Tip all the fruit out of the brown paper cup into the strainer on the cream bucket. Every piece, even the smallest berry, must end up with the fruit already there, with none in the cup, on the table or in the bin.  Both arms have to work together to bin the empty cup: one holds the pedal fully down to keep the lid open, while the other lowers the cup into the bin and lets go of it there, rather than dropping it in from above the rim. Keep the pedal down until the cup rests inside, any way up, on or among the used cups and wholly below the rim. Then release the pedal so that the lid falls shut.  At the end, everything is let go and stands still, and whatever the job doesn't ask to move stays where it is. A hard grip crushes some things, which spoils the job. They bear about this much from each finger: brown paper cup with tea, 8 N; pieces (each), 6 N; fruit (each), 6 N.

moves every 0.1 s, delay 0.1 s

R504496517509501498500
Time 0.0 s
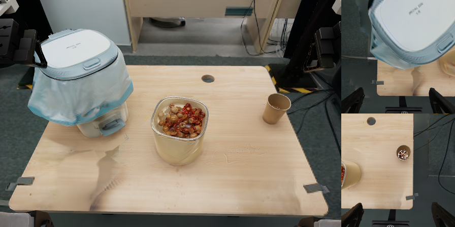C548 R575567336499589546600501500093 L426567341500588547600499501093

R508491534517502496500
R512494548527504495500
R513495557535505494500
R512505557540506494500
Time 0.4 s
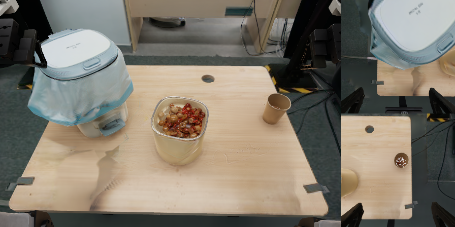C548 R577571343502584554600499498093 L426567341500588547600499501093

R511509559544506494500
R510514556547507494500
R510513553550507495500
R509510544554507496500
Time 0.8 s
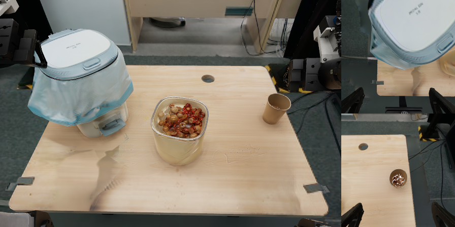C548 R578589353507568573600497493093 L426567341500588547600499501093

R507507537557507496500
R504522522547506497500
R500542508537506499500
R498548497525505501500
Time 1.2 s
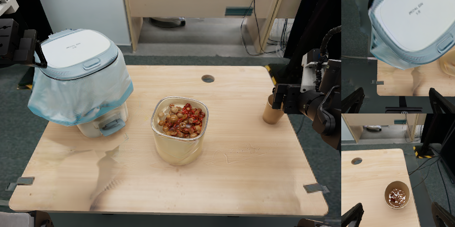C548 R580606360512546588599498487093 L426567341500588547600499501093

R497541491517504501500
R499506497517503500500
R503471511520502498500
R504456519521502498500
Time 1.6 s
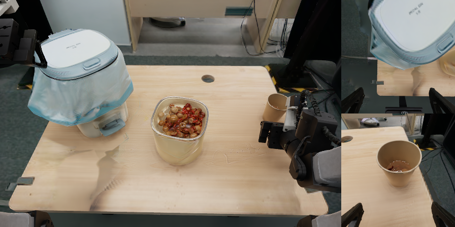C548 R578630353513549586599500485093 L426567341500588547600499501093

R503466514515502499500
R502476510511501499500
R502480508509501499500
R501483507507501499500
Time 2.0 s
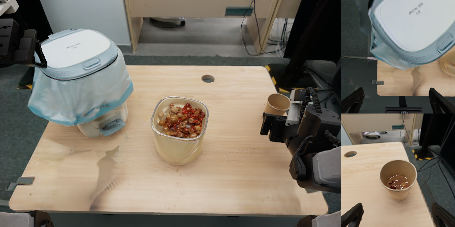C548 R579623357515536592599501484093 L426567341500588547600499501093

R501488505505501500500
R500493503
R501496501
hold
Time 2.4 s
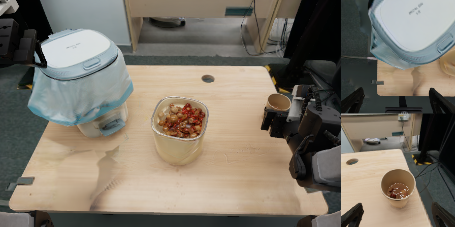C548 R579620358515531594599501483093 L426567341500588547600499501093

hold
hold
R501499507501500499500
R503498515502499499500
R505504525
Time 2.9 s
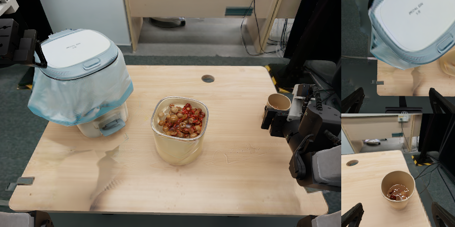C548 R579618359516530594599502483093 L426567341500588547600499501093

R505513530499500500500
R505517529497499500495
R505515526498499500495
R504512520498500500495
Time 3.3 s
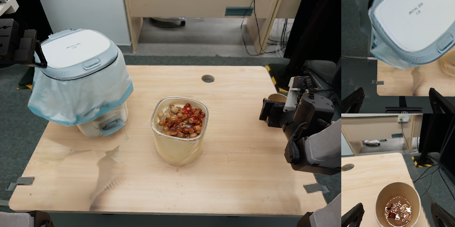C548 R581621369516530594599502483090 L426567341500588547600499501093

R502513515498499500495
R501512507498499500495
R501510502498499500495
R500509499
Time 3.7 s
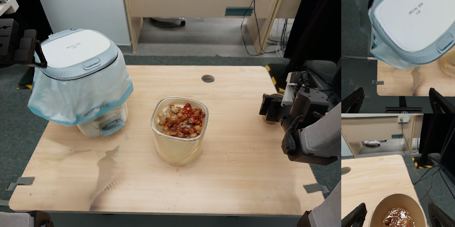C548 R582622374516530594599502483084 L426567341500588547600499501093

R500509499
R500509499498500500495
R500509499497500500495
R500508498497500500495
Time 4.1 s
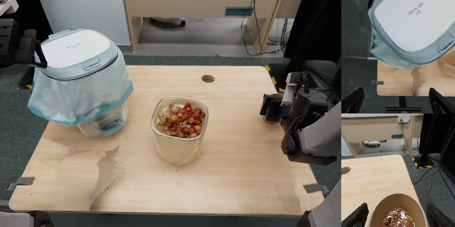C548 R582623374516530594599502483079 L426567341500588547600499501093

R500506499498500500495
R500505499498499500495
R500505499498500500495
R500502499
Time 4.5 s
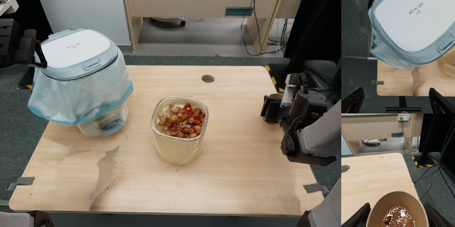C548 R582624374516531594599502483072 L426567341500588547600499501093

R499502499
R500502499
R500502499
R500502499
R500502499
R500502499
R500502499
R500502499
R500502499
R500502499
R500502499
R500502499
R500502499
R500502499
R499502499
hold
R496507497496500505495
R492512496493500510495
R482508496491500517495
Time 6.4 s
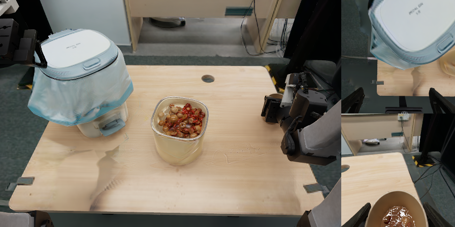C548 R582624374516532593598502483070 L426567341500588547600499501093

R472504497491500523509
R457491500491498530500
R448479503492498534500
R443466505492499537500
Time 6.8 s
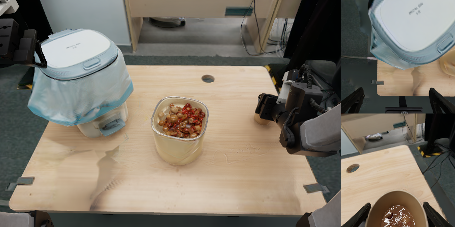C548 R574623373509543590597519482071 L426567341500588547600499501093

R443455507494500537500
R443455503491502537500
R443459498488503536500
R442465492483504534500
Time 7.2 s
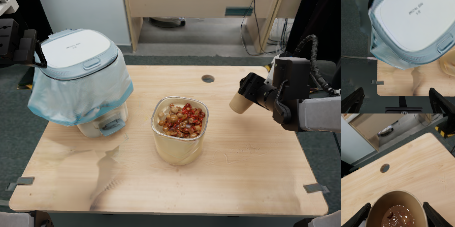C548 R556610375492550586586547480071 L426567341500588547600499501093

R443468488480504533500
R443471482477505529500
R443474477474505526500
R441480470472504521500
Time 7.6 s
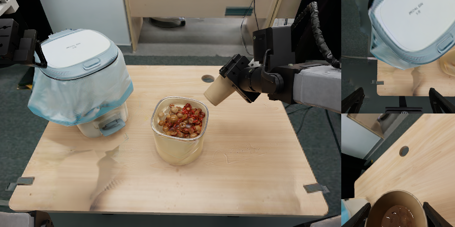C548 R537600372478563574570564467071 L426567341500588547600499501093

R440486467470502516500
R441498462468500510500
R442506459467498505500
R446509458471497501500
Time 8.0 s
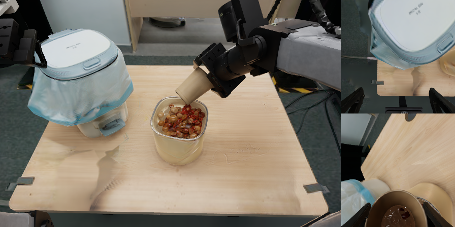C548 R518593363467577554562561451071 L426567341500588547600499501093

R448509460475495498500
R456508467481495497500
R462507474485495497500
R474505484491497498500
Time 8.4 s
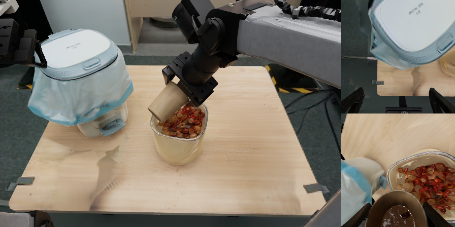C548 R501595351467589530569545443071 L426567341500588547600499501093

R480503491495498500500
R487500498
R490498502
R491496505501500503500
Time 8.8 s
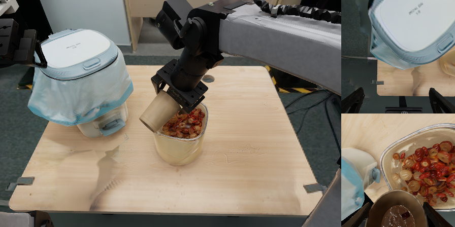C548 R497597346469593522572538442071 L426567341500588547600499501093

R490496506501500503500
R490496506501500503500
R490496507502501503500
R492497505502500503500
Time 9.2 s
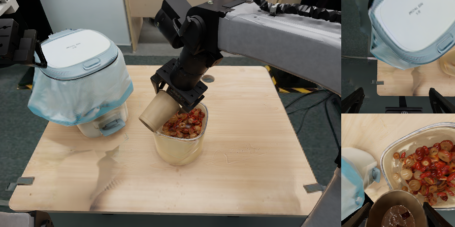C548 R497597346469593522572538442071 L426567341500588547600499501093

R493497504502500503500
R494497505502500502500
R496498504
R497499503
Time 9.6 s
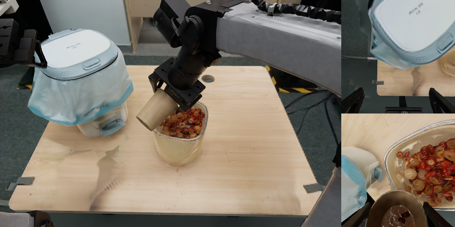C548 R495597347468592522571539442071 L426567341500588547600499501093

hold
hold
hold
hold
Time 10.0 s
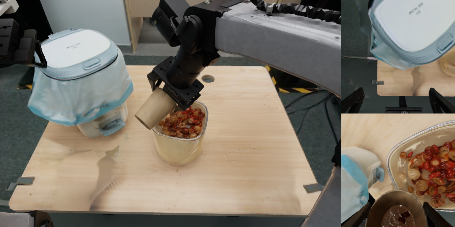C548 R495596347467592523571540442071 L426567341500588547600499501093

R497501495495498506500
R493501491489496511500
R495502492485496515500
R500504495483497516500
R506505500483499515500
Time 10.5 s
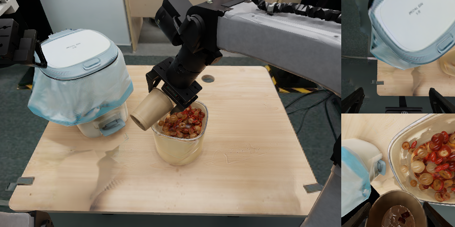C548 R493596346458589515568542440071 L426567341500588547600499501093

R507504500483499515500
R506504499485498513500
R504503497487498511500
R503501495489497509500
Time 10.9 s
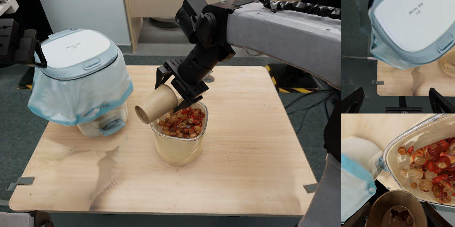C548 R495598349446584504561542433071 L426567341500588547600499501093

R502499494491497508500
R502498494492498507500
R502498494492498506500
R503498494492498506500
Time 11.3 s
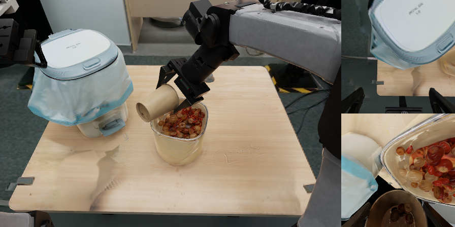C548 R496598350441580499558542430071 L426567341500588547600499501093

R503498494492498506500
R504498494492498505500
R503498494493498505500
R503497494493498506500
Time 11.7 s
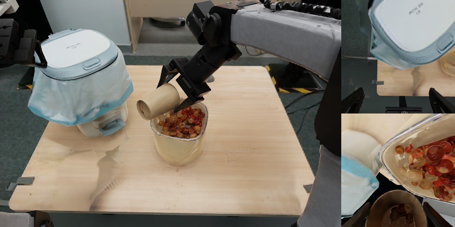C548 R496598350437578495557541428071 L426567341500588547600499501093

R504497494492498506500
R504497494492499506500
R503497494492499506500
R503496493492498506500
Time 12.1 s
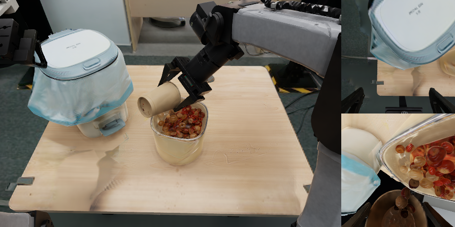C548 R496597350434575492555541427071 L426567341500588547600499501093

R503496493492498506500
R503497494491498506500
R504496494491499506500
R504496494491499506500
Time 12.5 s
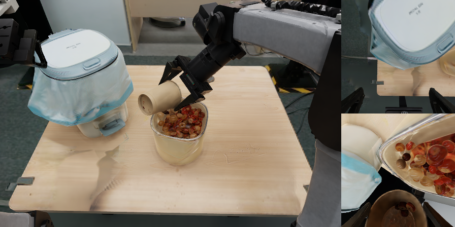C548 R496597351431571488553540425071 L426567341500588547600499501093

R504495493492499507500
R503495493492498507500
R503495493492498507500
R503495493491498507500
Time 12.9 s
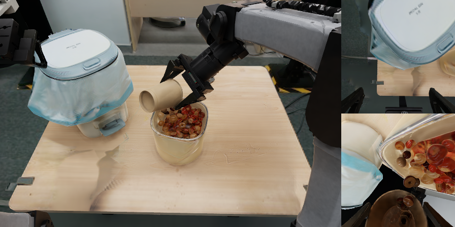C548 R497596351428568486552539424071 L426567341500588547600499501093

R503495492490498507500
R503494492490498508500
R503493491489498509500
R504493492488499510500
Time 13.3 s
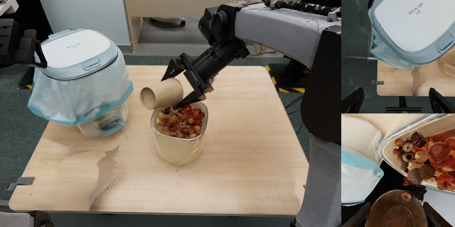C548 R497595351425563481550537422071 L426567341500588547600499501093

R504493493487499510500
R505495496488500509500
R505496498490500508500
R504496496492500506500
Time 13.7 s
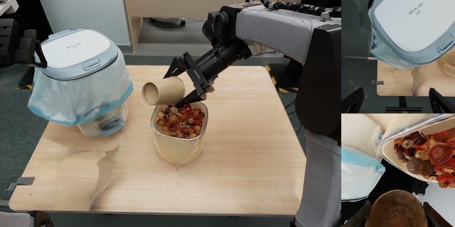C548 R498595352420556478548535420071 L426567341500588547600499501093

R503495495493500504500
R502495493494500504500
R502495494495500503500
R502497493495500503500
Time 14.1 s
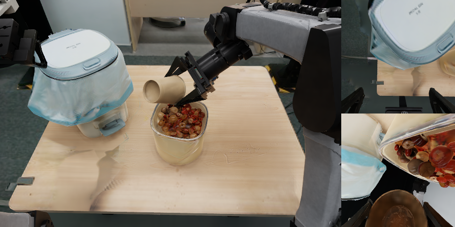C548 R498595353419554477547535419071 L426567341500588547600499501093

R503497493495500503500
R503498494495500502500
R503499495496500501500
R501501496
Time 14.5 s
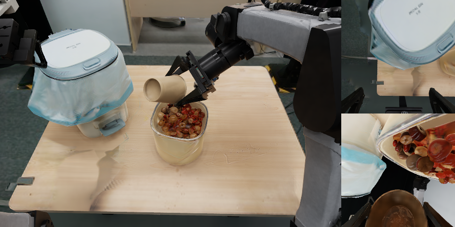C548 R499593352418552475546534418071 L426567341500588547600499501093

R500501498
R500502499
R500502499
R500502500
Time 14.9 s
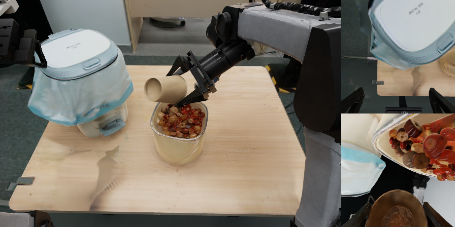C548 R499593351418551474546532417071 L426567341500588547600499501093

R500502500
R500502500
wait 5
R499501505509497499500
R499502510518495499500
R496497514529492498500
R494491516537490497500
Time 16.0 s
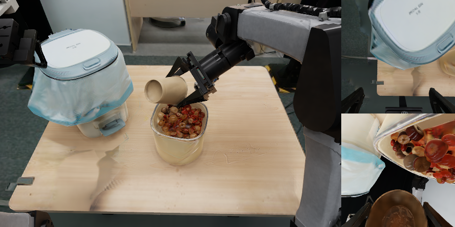C548 R499594352418552475548537420071 L426567341500588547600499501093

R491482516544488497500
R488472515549486497500
R488465517553486497500
R488463519554487496500
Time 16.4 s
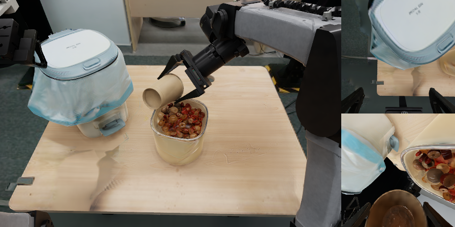C548 R496593354422561484557559443071 L426567341500588547600499501093

R488463521554488496500
R487463523554489495500
R487461524555490494500 L498499502501500501500
R487457526556490494500 L496498503501499502500
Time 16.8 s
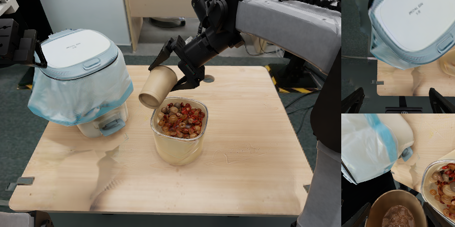C548 R492586356425567502565573482071 L426567341500588547600499501093

R487452526556492494500 L497499505503501506492
R487448527557493494500 L497501507504502510492
R486445527558494494500 L507509507506507514472
R486441527558495494500 L516514505506511517476
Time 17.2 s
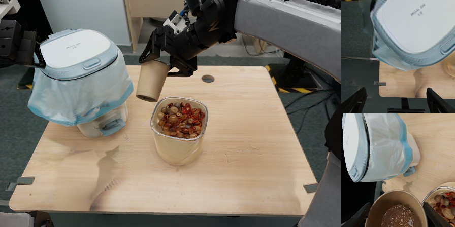C548 R487580359429567522570568522071 L426568342497588548600504500081

R486437528558498493500 L529526501506517519460
R487433528559500493500 L535535500507519520461
R488431525558502494500 L536547502507519520460
R488429522556503495500 L533550507508517519470
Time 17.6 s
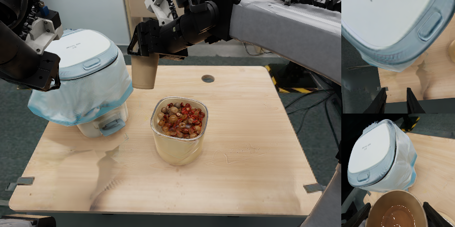C548 R481573363432559544572543555071 L438580340494587549596519478024

R489432517549504497500 L528549517512512518483
R489435512544504499500 L526548525516509517500
R493443508534505501500 L523545533521505516500
R497448506527505503500 L522543539525501515500
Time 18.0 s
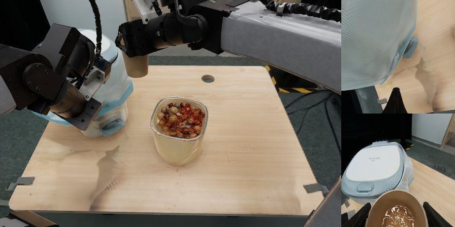C548 R475568365434546560572513569071 L450602339488584554584537461000

R501452506520505505500 L517537543528497513500
R504455506516505507500 L514532544530494511500
R505459504513505507500 L506524541529493507500
R505460503512504508500 L502520537526493505500
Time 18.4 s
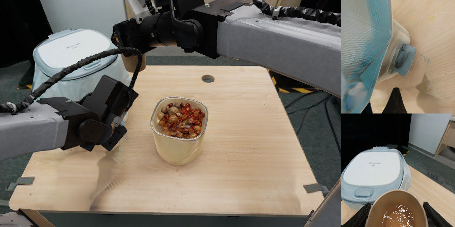C548 R474565366436542564572504570071 L455621347477571566575556465000

R504460502511504508500 L496515530520493503500
R504461502511504508500 L494514524515494502500
R504462502510504508500 L493512517510495501500
R502470501508502506500 L492513510506496502500
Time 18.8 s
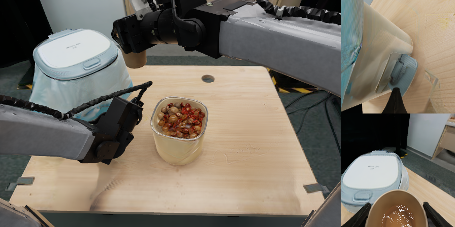C548 R475561366436537567573502568071 L455631353472561574573564475000

R500482502505501504500 L492510505505497502500
R498494502 L494508502504497501500
R498500502 L494509498502498502500
R498502501 L494513495499498503500
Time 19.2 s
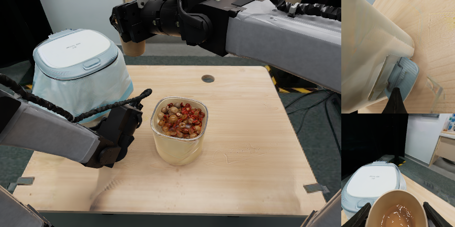C548 R475555367436530570574501567071 L454634355470558576573565479000

R498503501 L494513493498499503500
R498503501 L494512492496499503500
R498502501 L494512492495500502500
R499502501 L494512492495500503500
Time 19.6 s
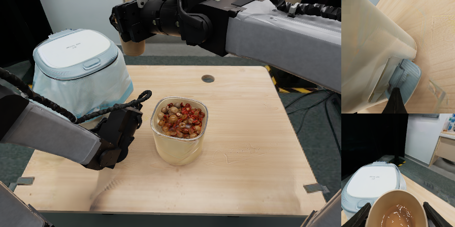C548 R475555367436530571574501567071 L454634356469555577574565483000

R499502501 L495513491495500503500
R499503501 L495513491495500503500
R499504501 L495512492495500503500
R499504500 L495512492494500503500
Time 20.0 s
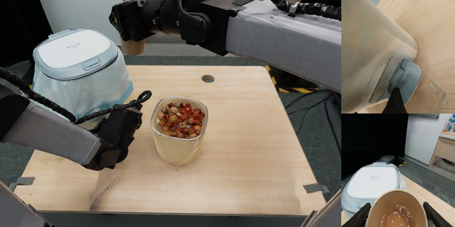C548 R475554367436529571574501567071 L453634356469555578574566483000

R499504500 L496511492495500502500
R500502500 L497511492495501502500
L497510492495501502500
L497510492495501502500
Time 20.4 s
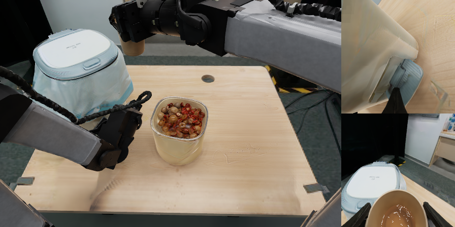C548 R475555367436530571574501567071 L453634356468554578574566484000

L497510492494501502500
L497510492494501502500
L497510492494501502500
L497510492494501502500
L497510492494501502500
L497510492494501502500
L497510492494501502500
L497519489494501502500
L497529485493501501500
L498535482490501500500
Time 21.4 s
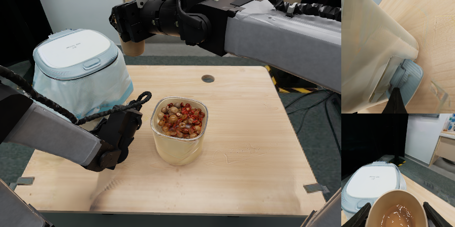C548 R475555367436530570574501567071 L453634356468553579573566486000

L499540480486502499500
L500540479484503498500
L501540477483504498500
L501538477482504498500
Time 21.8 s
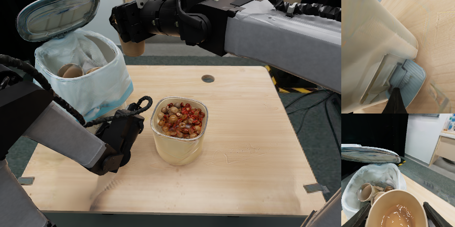C548 R475555367436530570574501567071 L453637356466552578574566488000

L501536477483505498500
L501535477483505498500
L501537477482505498500
L501538476481505498500
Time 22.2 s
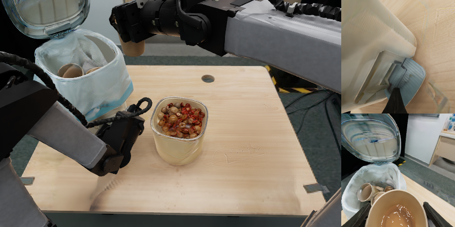C548 R475555367436530570574501567071 L453638356466552578575565489000

L501538476481505498500
L501530484484505499500
L501522492487506500500
L501515499490506502500
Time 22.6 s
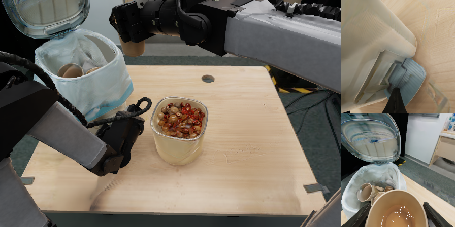C548 R475555367436530570574501567071 L453638356466552578575565489000

L500510505492505503500
L500512503492505503500
L500513501493504501500
L501512498493504500500
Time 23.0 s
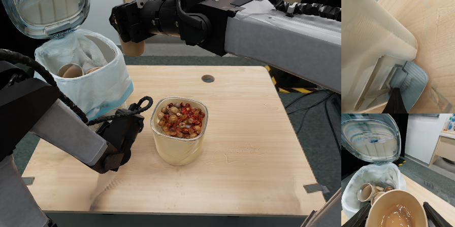C548 R475555367436530570574501567071 L452638357466552578573567487000

L501513498493503500500
L501513497493503499500
L501513497493503499500
L501513497493503499500
L501513497493503499500
L501512498493503499500
L501513497493503499500
L501513497493503499500
L501513497493503499500
L501513497493503499500
R495502502499501499500 L501513497493503499500
R491505503498502499500 L501513497493503499500
